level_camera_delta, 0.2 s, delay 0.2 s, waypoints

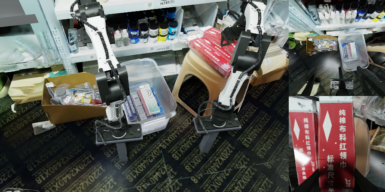R 398 724 864, -18 96 24, 84 2 54, 57. L -193 639 756, -7 88 47, 99 1 14, 94. Camera 1250, 0 80 60, 100 0 0

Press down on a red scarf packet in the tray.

R495526498505498501493 L500500500
